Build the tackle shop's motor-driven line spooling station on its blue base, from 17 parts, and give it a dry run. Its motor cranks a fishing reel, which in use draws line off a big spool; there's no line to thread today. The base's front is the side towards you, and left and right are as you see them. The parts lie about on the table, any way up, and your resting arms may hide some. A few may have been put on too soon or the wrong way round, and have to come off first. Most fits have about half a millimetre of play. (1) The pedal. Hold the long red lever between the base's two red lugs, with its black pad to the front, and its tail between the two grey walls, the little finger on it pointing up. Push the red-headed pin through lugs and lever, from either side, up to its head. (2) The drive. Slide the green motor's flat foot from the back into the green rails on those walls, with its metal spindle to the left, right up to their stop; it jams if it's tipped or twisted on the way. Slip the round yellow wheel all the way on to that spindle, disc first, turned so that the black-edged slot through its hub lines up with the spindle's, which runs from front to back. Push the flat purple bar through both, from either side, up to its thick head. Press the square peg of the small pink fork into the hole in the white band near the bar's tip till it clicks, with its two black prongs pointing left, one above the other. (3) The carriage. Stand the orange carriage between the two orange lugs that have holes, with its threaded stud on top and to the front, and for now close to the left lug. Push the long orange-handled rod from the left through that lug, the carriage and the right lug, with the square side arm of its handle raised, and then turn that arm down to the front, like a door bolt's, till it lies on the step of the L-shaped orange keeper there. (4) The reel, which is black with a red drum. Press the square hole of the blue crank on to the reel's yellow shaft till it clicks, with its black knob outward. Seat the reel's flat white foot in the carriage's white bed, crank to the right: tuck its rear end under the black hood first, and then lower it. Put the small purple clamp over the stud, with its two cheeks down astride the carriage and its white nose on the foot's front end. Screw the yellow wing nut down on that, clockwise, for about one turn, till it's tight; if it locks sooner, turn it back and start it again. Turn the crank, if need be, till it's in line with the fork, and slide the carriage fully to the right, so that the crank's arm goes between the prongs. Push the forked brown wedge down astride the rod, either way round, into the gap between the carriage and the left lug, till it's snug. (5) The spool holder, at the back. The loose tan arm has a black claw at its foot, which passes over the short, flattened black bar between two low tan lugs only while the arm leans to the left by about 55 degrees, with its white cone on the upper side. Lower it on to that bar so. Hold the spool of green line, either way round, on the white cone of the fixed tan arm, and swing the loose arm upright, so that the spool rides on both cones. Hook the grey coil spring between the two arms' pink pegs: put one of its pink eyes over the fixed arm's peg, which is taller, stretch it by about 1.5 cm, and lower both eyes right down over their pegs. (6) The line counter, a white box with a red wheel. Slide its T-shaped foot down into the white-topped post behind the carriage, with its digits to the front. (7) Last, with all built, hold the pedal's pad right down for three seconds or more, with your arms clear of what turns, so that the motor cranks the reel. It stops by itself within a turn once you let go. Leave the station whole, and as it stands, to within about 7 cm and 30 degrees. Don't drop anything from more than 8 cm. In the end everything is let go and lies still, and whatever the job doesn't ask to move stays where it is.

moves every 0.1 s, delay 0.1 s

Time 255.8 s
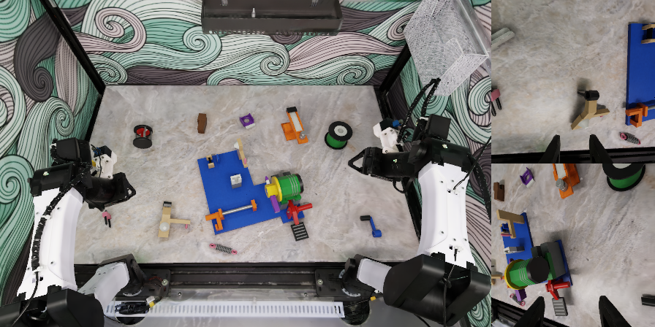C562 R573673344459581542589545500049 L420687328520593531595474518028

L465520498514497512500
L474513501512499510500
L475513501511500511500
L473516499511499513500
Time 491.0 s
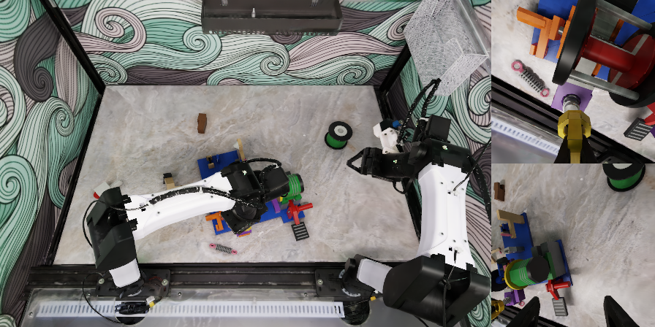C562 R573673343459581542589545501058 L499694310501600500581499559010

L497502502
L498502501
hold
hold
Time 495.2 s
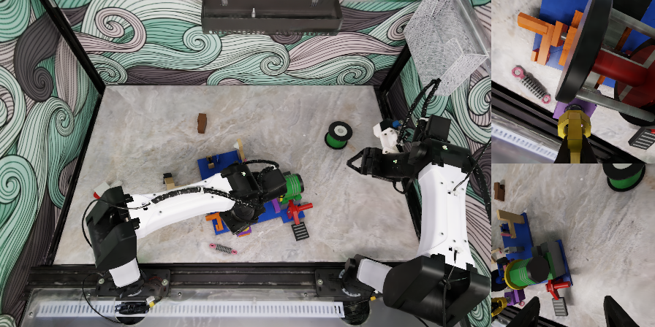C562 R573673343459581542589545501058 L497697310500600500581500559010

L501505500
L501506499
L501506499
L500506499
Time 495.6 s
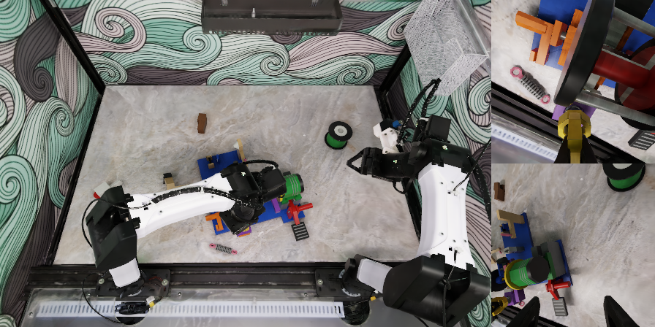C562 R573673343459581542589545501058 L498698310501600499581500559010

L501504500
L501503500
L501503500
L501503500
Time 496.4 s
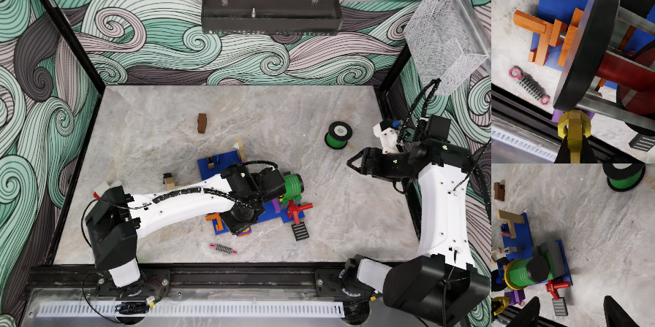C562 R573673343459581542589545501058 L498699310501600499581499559010

L500502500
L500502500
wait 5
L500502500500521501491
L500501500501542501491
L500500500501559501491
L500500500501568500491
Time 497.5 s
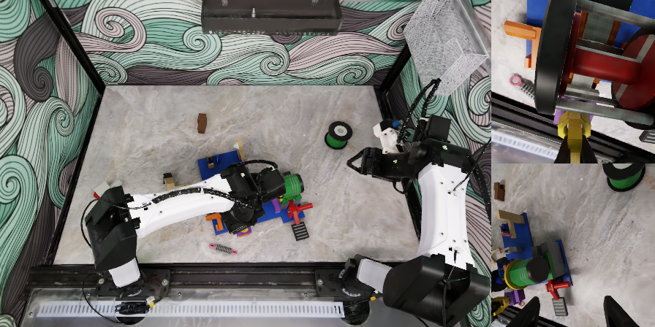C562 R573673343459581542589545501058 L497699310501600499594499534009

L500499500502572500491
L500499500502574500491
L500499500502576501491
L500500500502576501491
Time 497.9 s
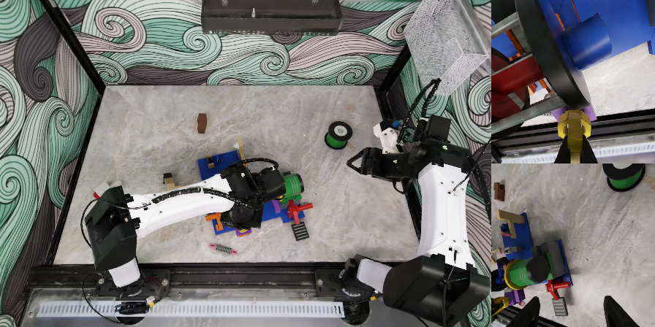C562 R573673343459581542589545501058 L497699310502600499597498474009

L500502500502577501491
L500503500502577501491
L500505500502577501491
L500506500502577501491
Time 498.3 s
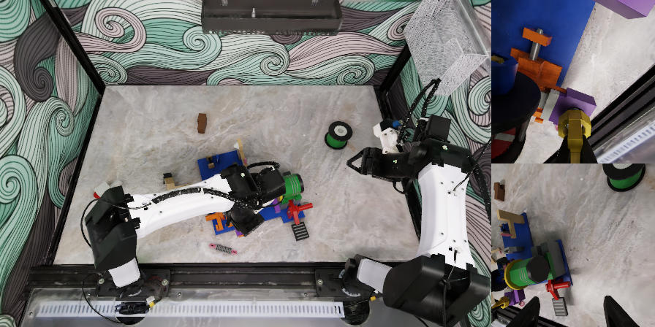C562 R573673343459581542589545501058 L497699311502600499547498412009

L500507500502577501491
L500506500502577501491
L500505500502577501491
L500505500502577501491
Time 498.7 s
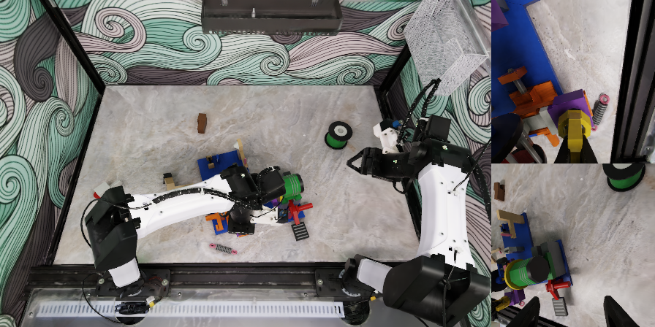C562 R573673343459581542589545501058 L497699311502600499485499401009

L500504500502577501491
L500504500502577501491
L500504500502577501491
L500505500502577501491
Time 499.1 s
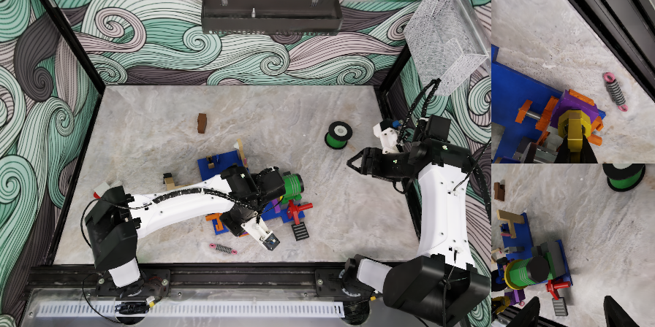C562 R573673343459581542589545501058 L498700311502600499423501437009

L500505500501558501491
L500506500501539501491
L500506500501521501491
L500505500500511501491
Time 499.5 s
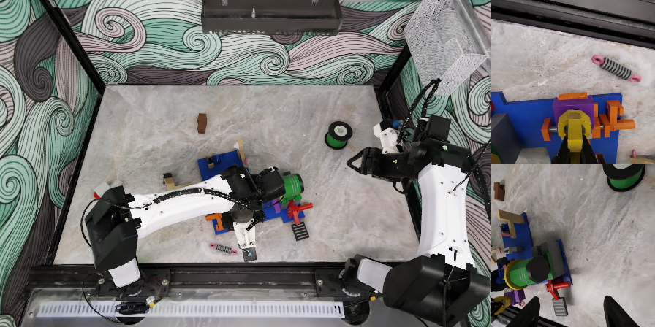C562 R573673343459581542589545501058 L498700311502600499401502485009

L500505500500506501491
L500504500500503501491
L500500500500500500491
hold
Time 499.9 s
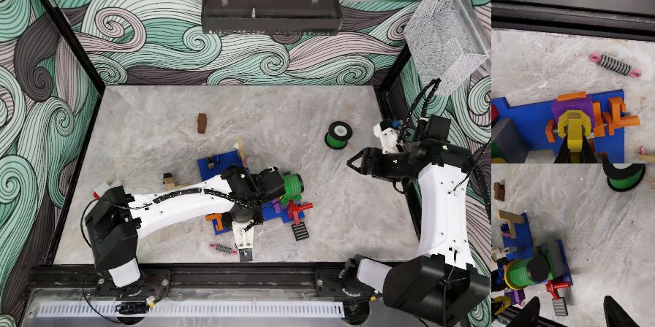C562 R573673343459581542589545501058 L498700311502600499400502492009

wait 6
L500500500500500500519
L500500500500500500519
L498498499500500501515
L498494499
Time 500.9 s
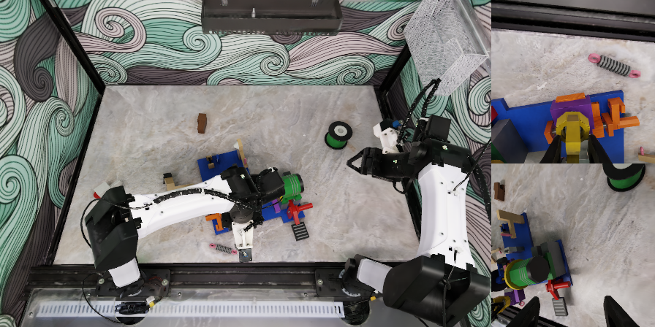C562 R573673343459581542589545501058 L498700311502600498400501492026

L497486498499500501500
L495479498499500502500
L499473500500500500500
L503471501
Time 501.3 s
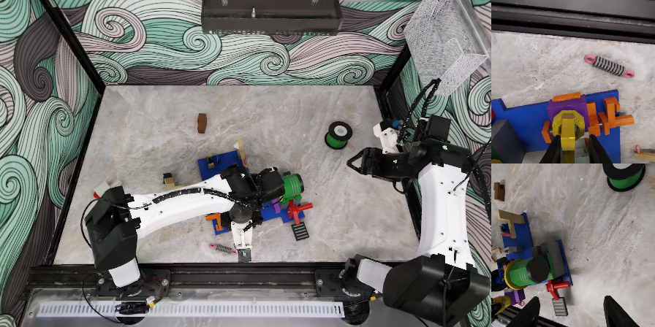C562 R573673343459581542589545501058 L497698310500600498400500492027

L502477501501500498500
L501483501
L499489500500480500500
L500490500499460500500
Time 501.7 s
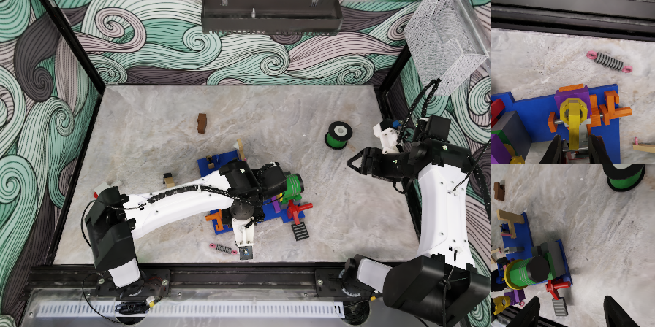C562 R573673343459581542589545501058 L497694311501600498401500489027

L502490501499444499500
L502490501500436499500
L503490501499431499500
L503490501499429499500
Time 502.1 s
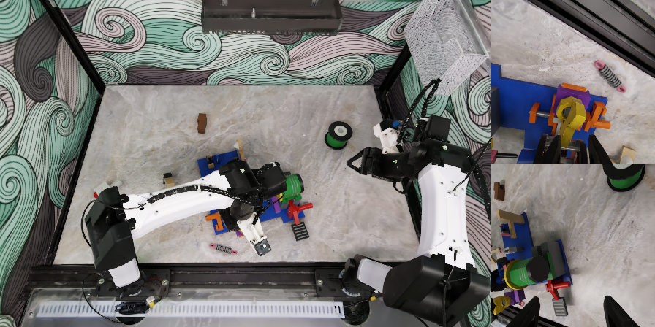C562 R573673343459581542589545501058 L497694310500600498422499438027

L503490501499428499500
L503490502500427499500
L504490502500427499500
L504490502500427499500
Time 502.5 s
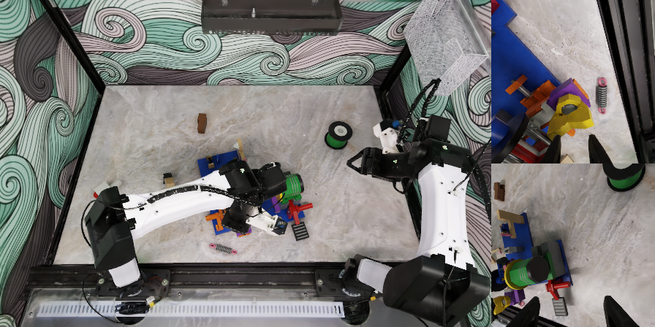C562 R573673343459581542589545501058 L496694310500600498471498404027

L504490502500427498500
L504491502500427498500
L504491502500427498500
L504491502500427498500
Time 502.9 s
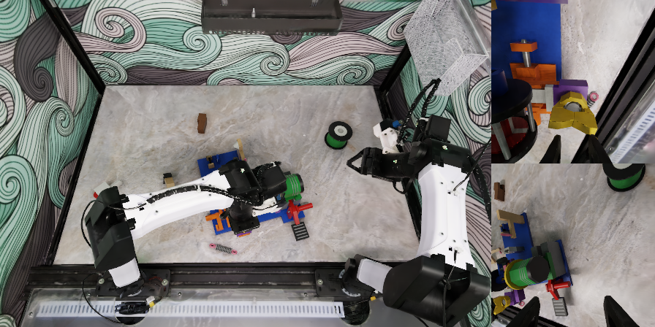C562 R573673343459581542589545501058 L496694310500600498539498408027

L504491502500426498500
L504491502500426499500
L504491502500427499500
L504491502500427499500
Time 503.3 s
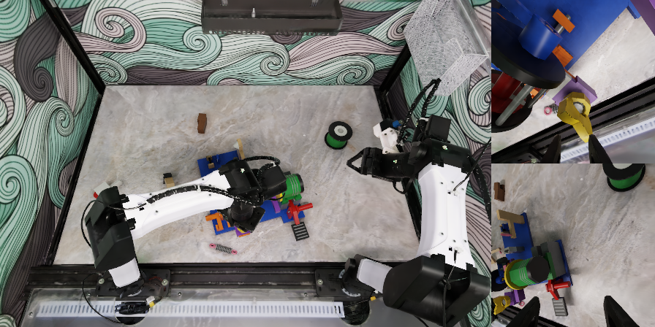C562 R573673343459581542589545501058 L496694310500600498589499455027

L504491503501447498500
L504491503501467498500
L504491503501483498500
L504491503502491498500
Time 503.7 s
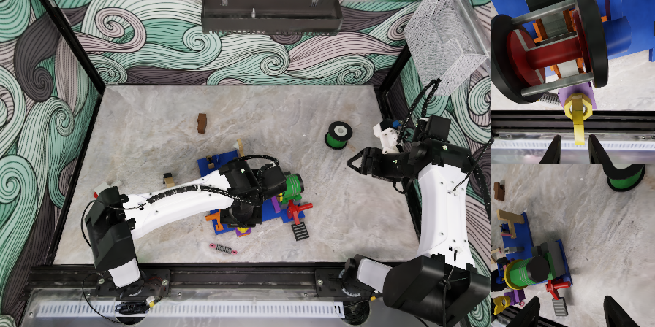C562 R573673343459581542589545501058 L496694309500600498600501502027

L504491503502495498500
L504491503502497498500
L503492502
L500495501
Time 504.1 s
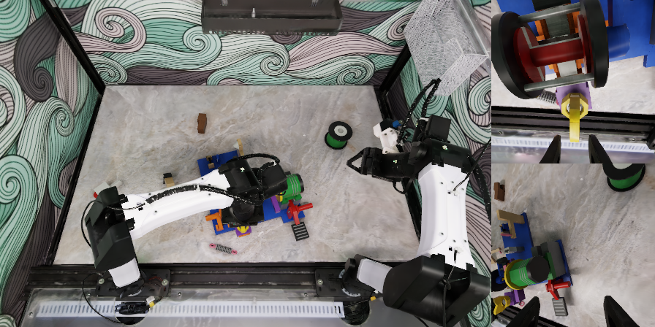C562 R573673343459581542589545501058 L497692310501600499600499508027

L499498500
L498499499
hold
hold
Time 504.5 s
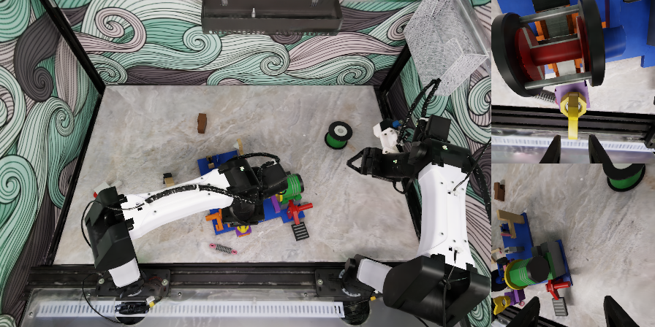C562 R573673343459581542589545501058 L498692310501600499600499509027

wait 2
L502503501502501500500
L504508502503501500500
L504513502503501500500
L503517503503500500500
L501517501
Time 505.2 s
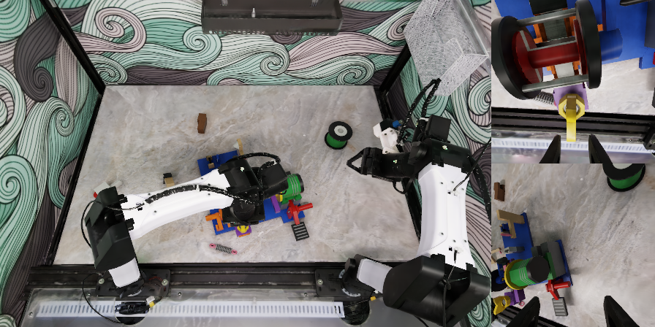C562 R573673343459581542589545501058 L498693310502600500600498508027

L501515501
L501514501
L500514501
L499514501501500501500
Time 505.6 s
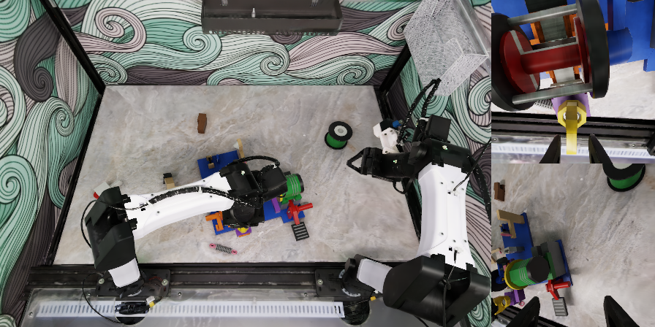C562 R573673343459581542589545501058 L498696310502600500600498508027

L500513501
L499512501
L498512500501500502500
L498510500
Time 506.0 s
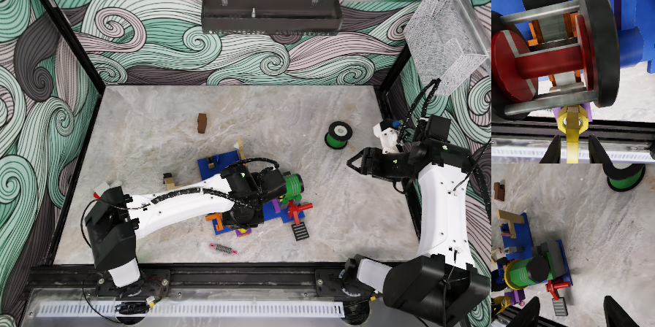C562 R573673343459581542589545501058 L497698310502600500600498508027

L499508500
L499508500
L499508500
L499508500
L499508500
L499507500
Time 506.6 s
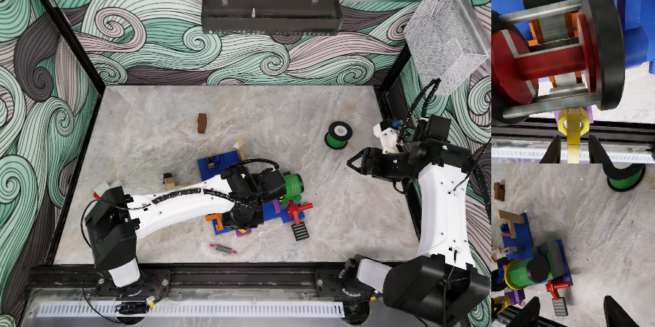C562 R573673343459581542589545501058 L497699310501600501600499508027

L499506501
L500504501
L500503501
L500503500
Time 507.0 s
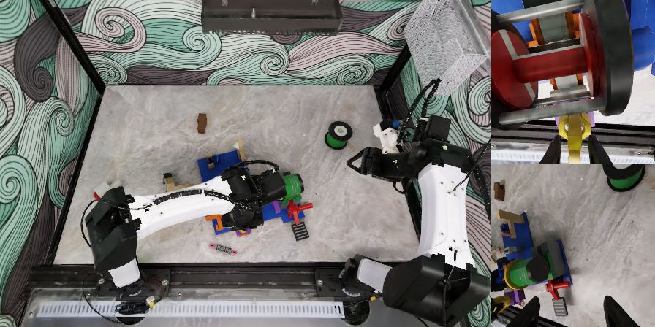C562 R573673343459581542589545501058 L497700310501600501600499508027

L500503500
L500503500
L499502500
hold
hold
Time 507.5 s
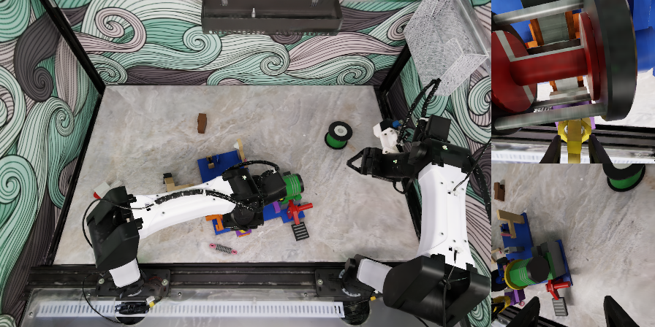C562 R573673343459581542589545501058 L497700310500600501600500508027

hold
L500500499499500500473
L500500499499500500473
L500500499499500500490
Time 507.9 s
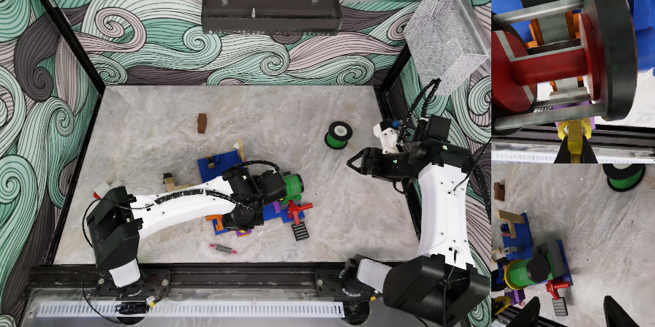C562 R573673343459581542589545501058 L497700310500600501600500508009

L500500499499501500491
L500500499499501500491
L500500499499501500491
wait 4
L500500499500521501491
L500501499500542501491
L500501499501559501491
L500501500501568501491
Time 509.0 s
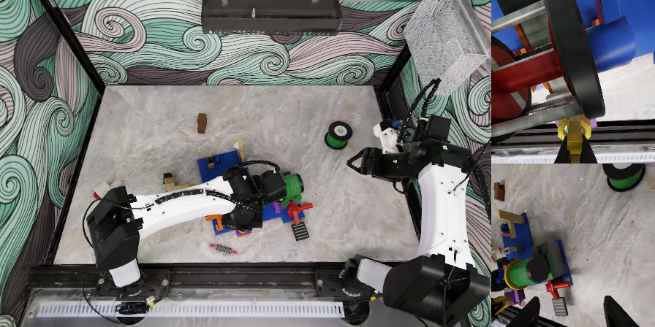C562 R573673343459581542589545501058 L497700310500600501599500487009

L500503500501572501491
L500503500501574501491
L500504501501575501491
L499505501501576501491
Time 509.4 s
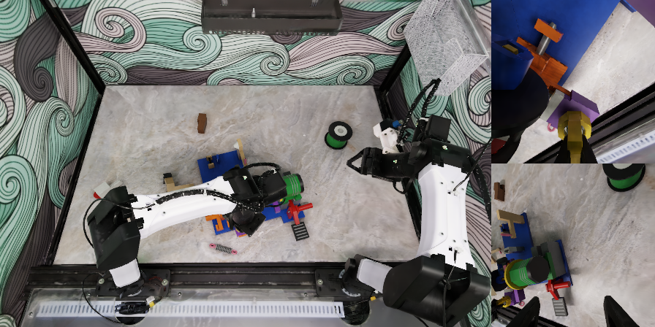C562 R573673343459581542589545501058 L497701311500600501562500422009

L499506501501576501491
L499508501501577501491
L499508500501577501491
L499507500501577501491
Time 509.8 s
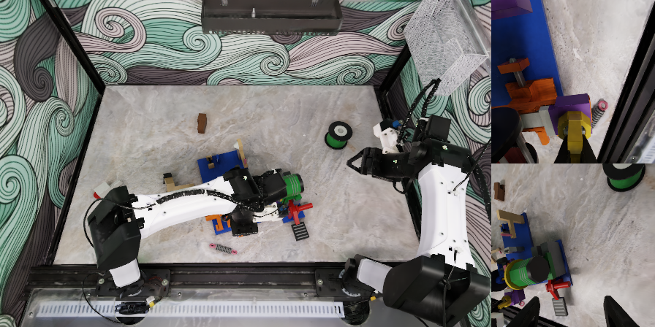C562 R573673343459581542589545501058 L498701311501600500494500400009

L499506500501576501491
L499506501502576501491
L499506501502576501491
L499505501502577501491
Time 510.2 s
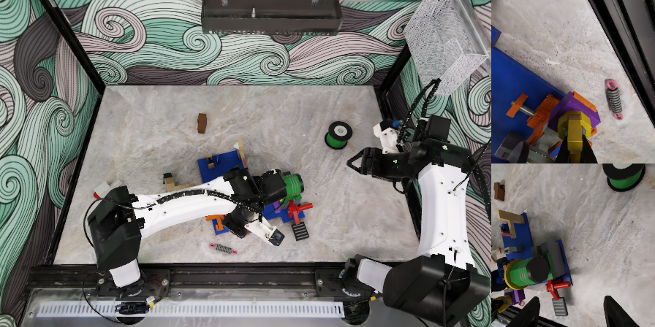C562 R573673343459581542589545501058 L498701311501600500429500430009

L499505501501564501491
L499505501501551501491
L499504501501537501491
L499504501501529500491
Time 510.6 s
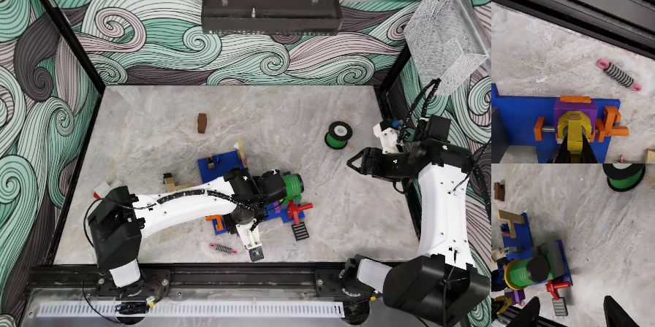C562 R573673343459581542589545501058 L498701311500600500403500477009

L499504501501519500491
L499504501501511500491
L499504501501506500491
L499504501501503500491
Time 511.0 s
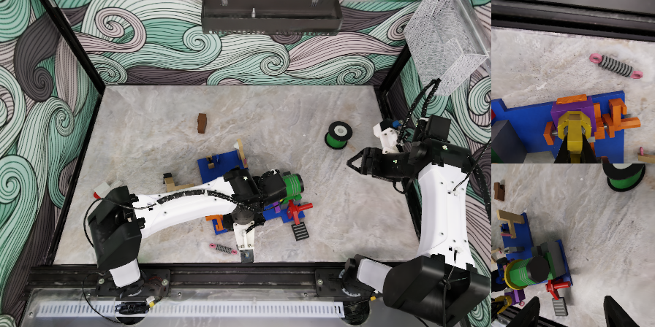C562 R573673343459581542589545501058 L498701311500600500400500492009

L500500500500500500491
hold
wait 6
L500500500500500500519
L500500500500500500519
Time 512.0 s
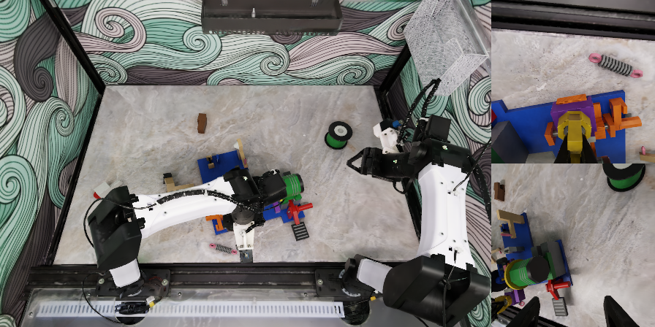C562 R573673343459581542589545501058 L498701311500600500400500493011

L499498500500500501515
L497495499
L496487498499500501500
L495479498499500502500
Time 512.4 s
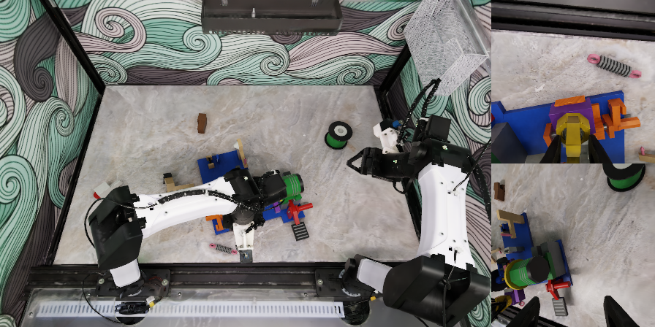C562 R573673343459581542589545501058 L498702310499600499400499493026

L499473500500500500500
L504472501501500498500
L503479501
L501485501501500498500
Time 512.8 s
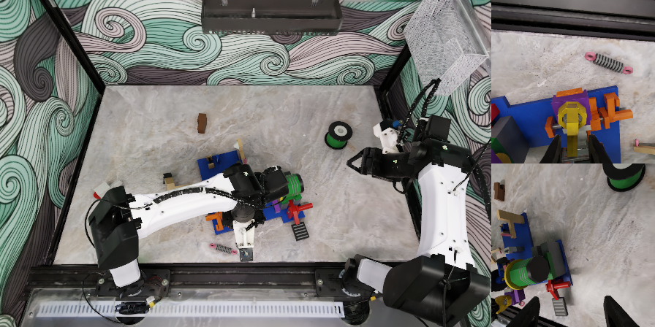C562 R573673343459581542589545501058 L498696310499600499400499493026

L500489500501480498500
L501491500501460498500
L502491500501444498500
L501491501501435498500
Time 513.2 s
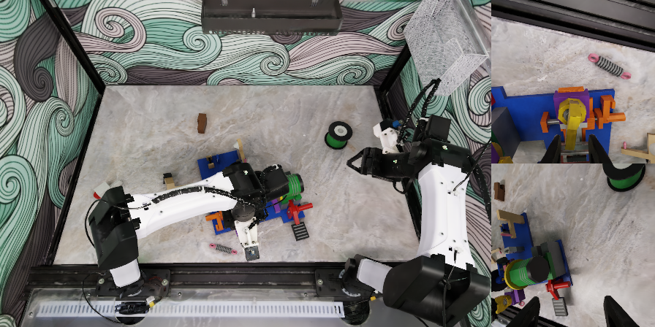C562 R573673343459581542589545501058 L497695310498600499406498466026

L501491501501431498500
L502491501501429498500
L502491501501428498500
L503491502501427498500
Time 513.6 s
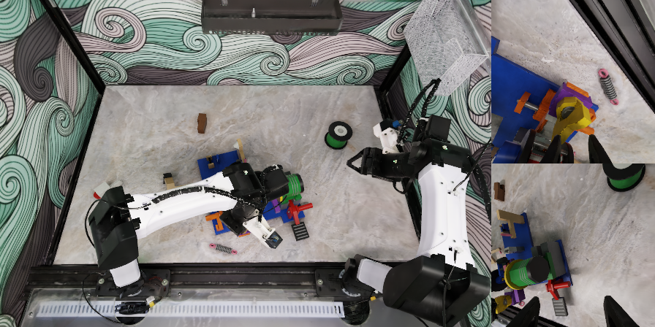C562 R573673343459581542589545501058 L497695310498600499446498416026

L503491502501427498500
L504491502502427497500
L505491502502427497500
L505491502502426497500
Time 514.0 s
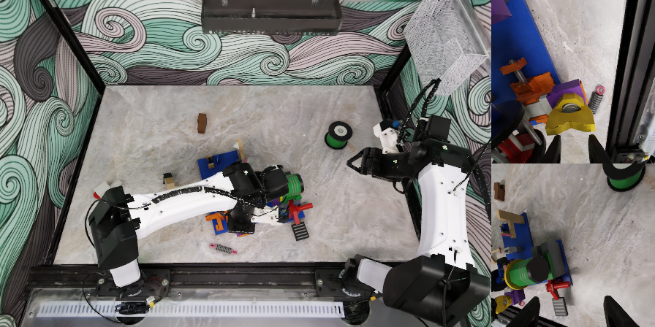C562 R573673343459581542589545501058 L496695310497600499504499400026

L505491502502426497500
L505491502502426497500
L505491502502427497500
L504491503502427497500
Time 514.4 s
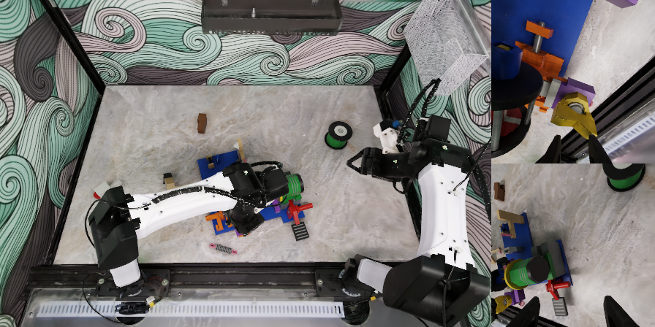C562 R573673343459581542589545501058 L496695310497600499574501432026

L504491503502427497500
L505491502502426497500
L505491502502446497500
L505491502502466497500
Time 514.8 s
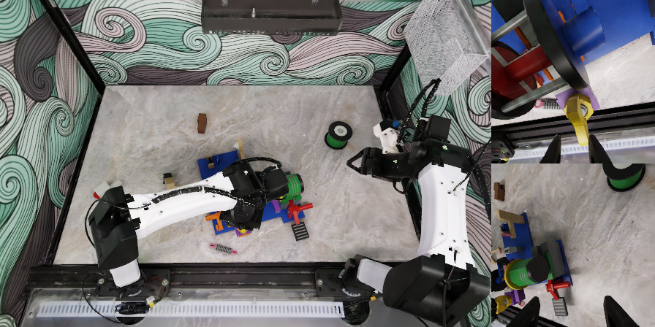C562 R573673343459581542589545501058 L496695310497600499599503485026

L505491502502483496500
L505491502501491496500
L505491502501495496500
L505491502501497496500
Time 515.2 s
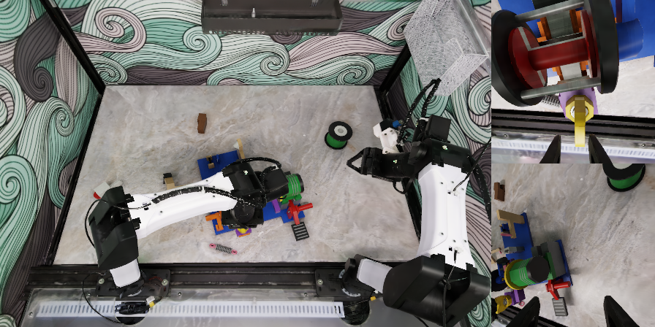C562 R573673343459581542589545501058 L496695309497600499600503505026

L505491501501499496500
L504492501501500497500
L502494501
L501495501
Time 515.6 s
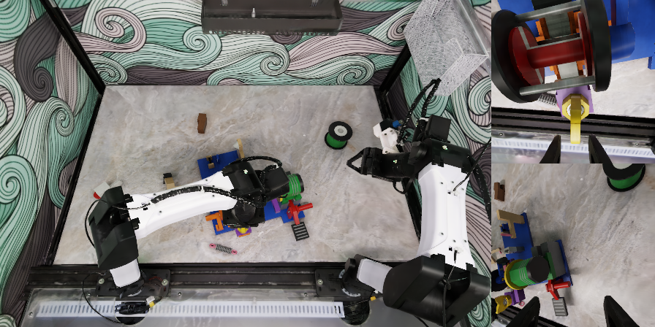C562 R573673343459581542589545501058 L497694310499600499600501508026

L500497500
L500498500
hold
hold
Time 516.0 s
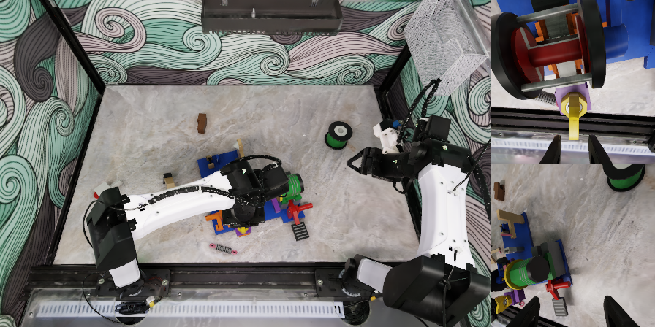C562 R573673343459581542589545501058 L498693310500600500600500508026

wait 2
L502504502501500499500
L504508503502500498500
L503513502
L500517501
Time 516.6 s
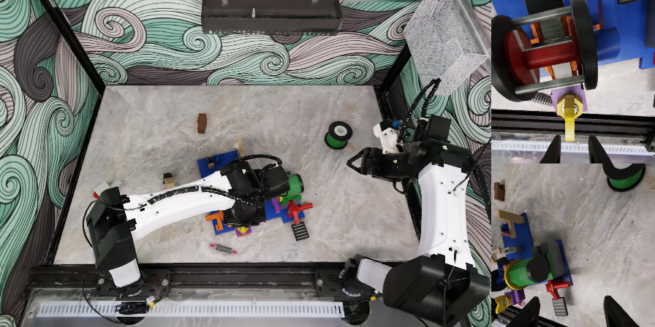C562 R573673343459581542589545501058 L499694310502600501600498508027

L498515500
L498513501
L497513500
L496513499
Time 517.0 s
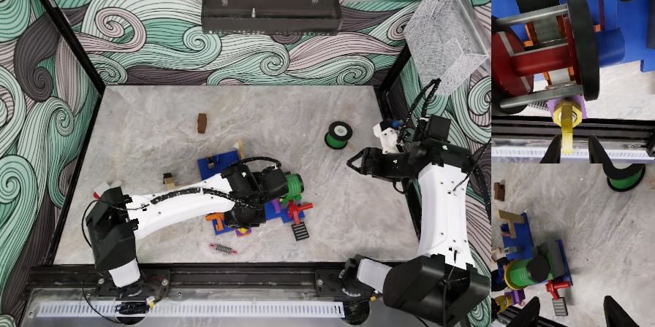C562 R573673343459581542589545501058 L499697311503600501600497507027

L496513499500500502500
L496511499
L496511499500500503500
L494512499499500503500
